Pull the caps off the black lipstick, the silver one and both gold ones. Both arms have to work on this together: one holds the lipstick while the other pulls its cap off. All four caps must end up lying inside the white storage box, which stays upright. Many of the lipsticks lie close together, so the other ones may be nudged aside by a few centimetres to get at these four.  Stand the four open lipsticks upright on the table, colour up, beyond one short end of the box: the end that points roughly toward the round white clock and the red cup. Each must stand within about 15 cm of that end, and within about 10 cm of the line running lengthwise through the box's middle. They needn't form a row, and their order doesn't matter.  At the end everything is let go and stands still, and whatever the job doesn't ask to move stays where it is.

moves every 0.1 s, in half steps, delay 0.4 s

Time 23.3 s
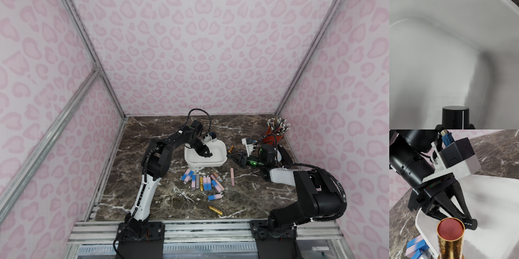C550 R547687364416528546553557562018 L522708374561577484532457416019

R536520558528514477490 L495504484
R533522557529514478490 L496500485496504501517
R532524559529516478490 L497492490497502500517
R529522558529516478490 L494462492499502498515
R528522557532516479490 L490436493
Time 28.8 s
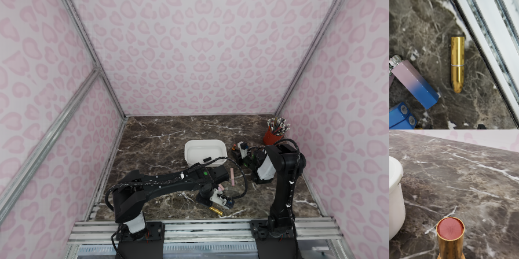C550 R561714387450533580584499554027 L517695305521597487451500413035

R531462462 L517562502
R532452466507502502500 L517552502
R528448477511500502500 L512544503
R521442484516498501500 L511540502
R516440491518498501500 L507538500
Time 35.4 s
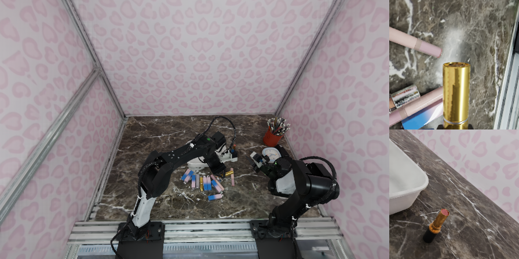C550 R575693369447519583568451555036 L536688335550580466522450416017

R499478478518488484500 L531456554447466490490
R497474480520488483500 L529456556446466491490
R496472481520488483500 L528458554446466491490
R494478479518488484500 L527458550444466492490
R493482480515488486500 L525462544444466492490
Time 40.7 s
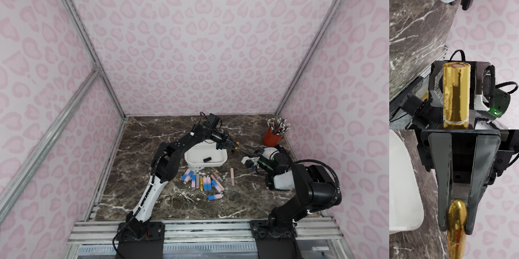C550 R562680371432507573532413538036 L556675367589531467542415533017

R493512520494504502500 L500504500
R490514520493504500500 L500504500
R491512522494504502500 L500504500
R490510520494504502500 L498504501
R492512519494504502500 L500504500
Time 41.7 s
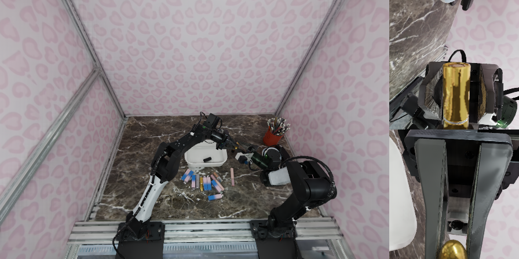C550 R557679376432506573532413537036 L556675367589531467542415533017

R503510510494502502500
R502510509494502502500
R501508504
R501504502
hold
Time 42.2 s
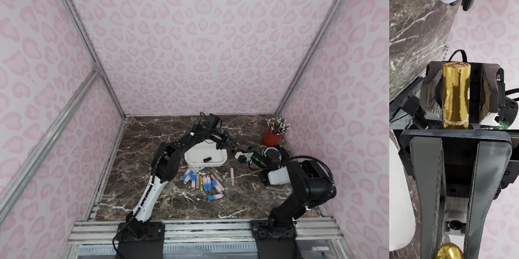C550 R557679377433506574532413537036 L556675367589531467542415533017

hold
R500500500502500499464
R502500499502500499464
R502500499502498499484
R503500498502498499484
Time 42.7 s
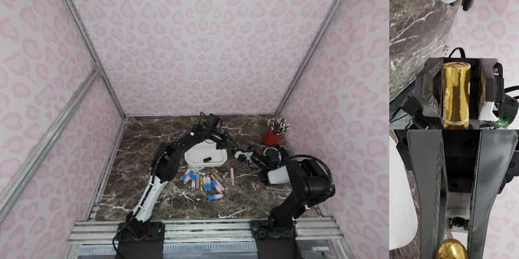C550 R557681377434508574533414539036 L556675367589531467542415533017

R514510512502498499484 L489490486
R523520528 L478478471
R528522537 L474468462
R542504549508506501490 L472438456501504494490
R557492555510516503490 L474416449502508489490
R569496558507524502490 L475412441498514487490
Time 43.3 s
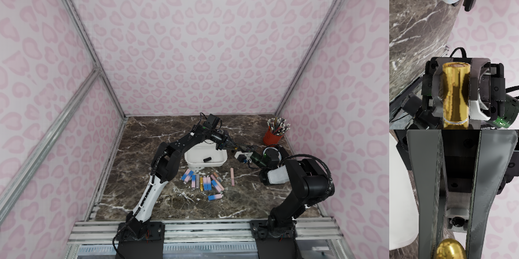C550 R556683377432510573532415541016 L555677367589533467543417534017

R576506558501528502490 L477412432492518486490
R583514560496534501490 L477412427488522484490
R586516558494538502490 L479414426485524484490
R569508545498530501490 L477428447490516487490
R526506521500510500490 L481448472498506491490
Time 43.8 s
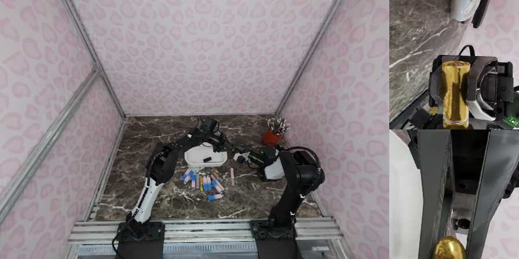C550 R552685378422506562526413542016 L552680367589540478545417532017

R507504510 L483458480500504493490
R508502511 L484452482502502493490
R511504512 L485442484504502492490
R510506510 L486444485506502491490
R506504505 L489446488506502491490
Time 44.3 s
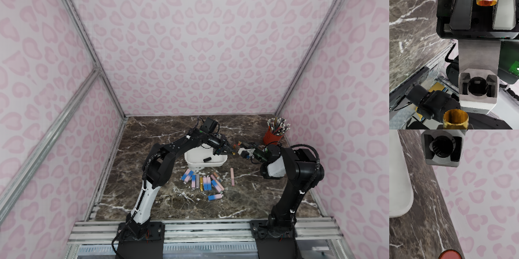C550 R564688387433508574533414539016 L551674357588535467545418535017

R506502501 L491454492504502492490
R504500499 L495458494504502492490
R504500499 L495458494504502492490
R504498499 L494458495504502492490
L495460494504502492490
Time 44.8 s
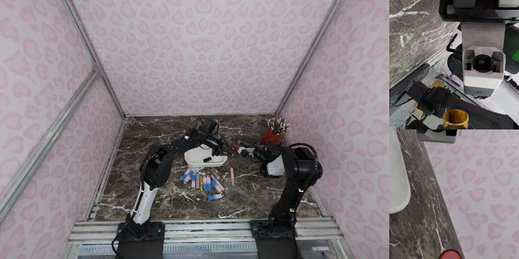C550 R564689389433508574533414539016 L549672355588535467545418535017

L495470496502502493490
L497488500
hold
L501508504
L501508504
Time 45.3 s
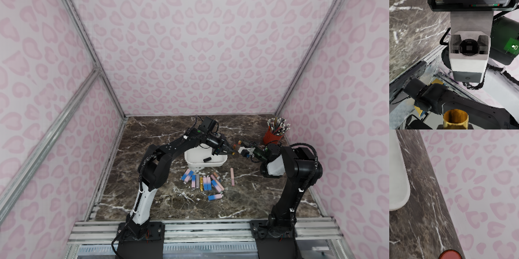C550 R565689389434509574533414539016 L549667355588533467543416533017

L502508503
L502508503
L501506502
L501506502
L501506502
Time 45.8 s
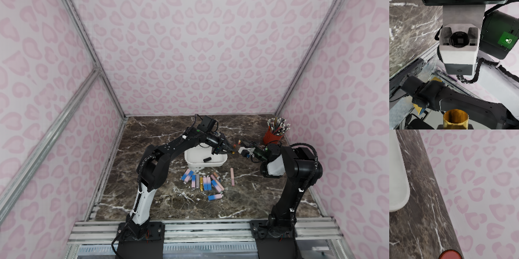C550 R565689389433508574533414539016 L548666354589531466542415532016

L501508502
L501508502
L501508502
L501508502
L501508502
L501508502
L501506502
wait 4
R503502498 L486498511506500505490
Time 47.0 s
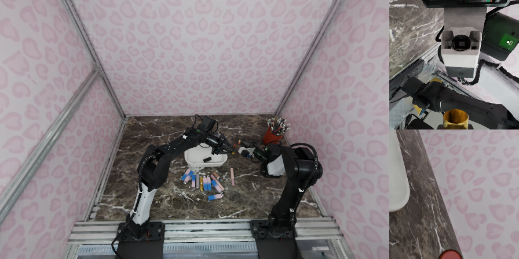C550 R565689389433508574532414539016 L549667355589531466542415533016

R508502494 L473496520513500510490
R513504490495502504490 L452500539526498518490
R515504486492504506490 L437506550538498527490
R517506482485504514490 L431526552543498533490
R516504481480506517490 L432546549543500537490
R517498482478508521490 L439570541541502541490
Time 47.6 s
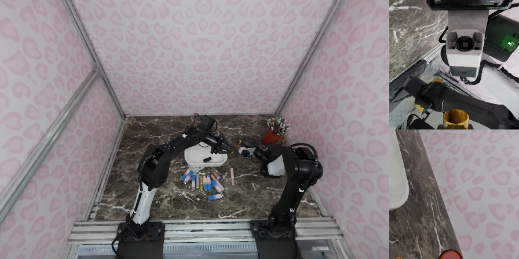C550 R566689389434508574533414538016 L547667357588534467544416531016

R516496481478508521490 L446582541543502543490
R516492481477510522490 L456586538546502541490
R517494482477510522490 L465586539547502539490
R515500484474510522490 L471592537549502538490
R515506484472510523490 L479592538552500539490
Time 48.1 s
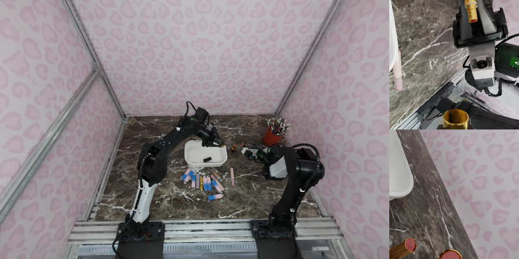C550 R570691387436511576540420545016 L536671368582554480557419512016

R512512486472512523490 L489592538553500537490
R508514487472512523490 L498584537557502535490
R506518491472512523490 L505576536558502534490
R504520495472514523490 L506576538558500534490
R502522496472514523490 L509574541550500527490
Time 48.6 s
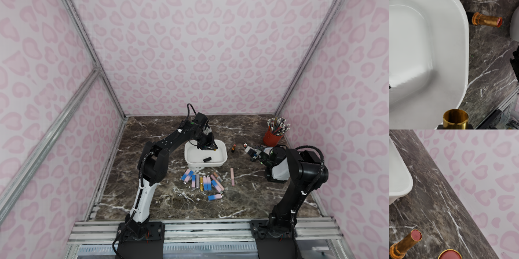C550 R573692384439513578551432552016 L529689373567574494574433495016

R502526496471514522490 L510576540541498521490
R498532497470514523490 L507554535530498513490
R495536496470512523490 L502528526522498509490
R492538496468512524490 L500502520516500505490
R494540495467512523490 L501492514512500503490
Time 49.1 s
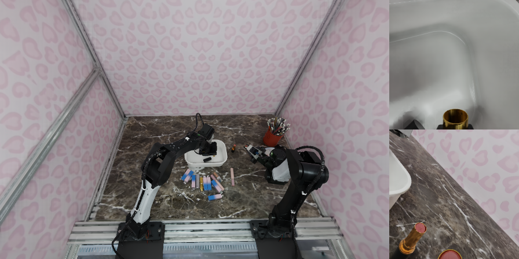C550 R574695383442516580563446556016 L530706376552585514585452478016

R495538496467512523490 L500494510511502504490
R493538498467512523490 L499496506508502504490
R493540498468512524490 L498494504506502505517
R492538499470512523490 L501492502504500502517
R493536500470512523490 L496468495503500500517
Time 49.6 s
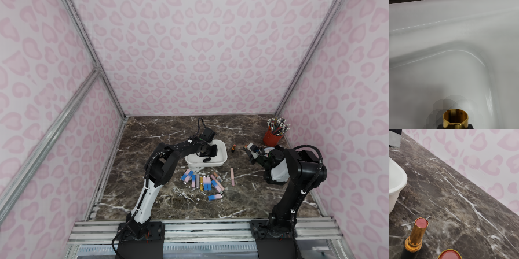C550 R574699384445521581572462558016 L531712379549585521587456476016

R494532502471514522490 L492442489
R495526504473512520490 L482420476499498506500
R495524506476512518490 L477396462500496510500
R495522506478510517490 L475390456500494513500
R494524505482508513490 L472396446498492514500
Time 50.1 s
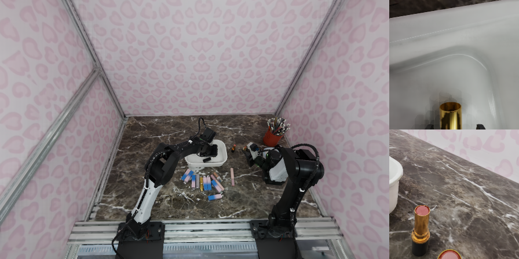C550 R574705383448528581579481558016 L530712379547585523587459474034

R494524502486506511490 L466408438498490517500
R494522502489504508490 L459420433496488518500
R494518505492502506490 L456432425494486519500
R492512506 L450444417494484522500
R492510506 L448456414492484523500
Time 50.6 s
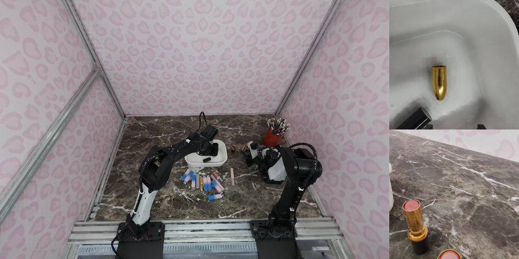C550 R573709384450533580584496554016 L528699373541588524590465474034

R492510506 L445466411492484523500
R492508509 L444470409492482523500
R493506510 L444472412492482523500
R492506506 L444476412495482524500
R494506502 L443480411495482524500
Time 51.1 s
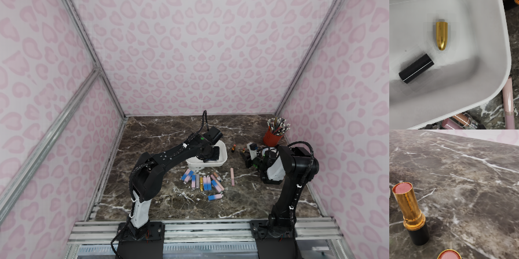C550 R573714383450536579584501554016 L524688359531592525594475477034

R493506500 L441486412495482524500
R494506499 L444490419497482522500
R494506499 L448492431497482520500
R494506499 L449496443497482520500
R494506499 L455494454498484517500
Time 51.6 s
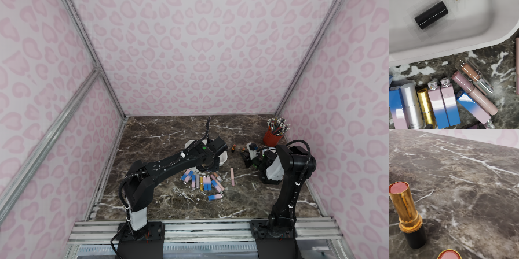C550 R573714385450534579584500554016 L518684342518595524597486482034

R496506498 L460492470500486513500
R498506497 L464494475500488510500
R499506498 L466496478499488508500
R499506498 L468498477500490507500
R499506498 L470498477500492507500
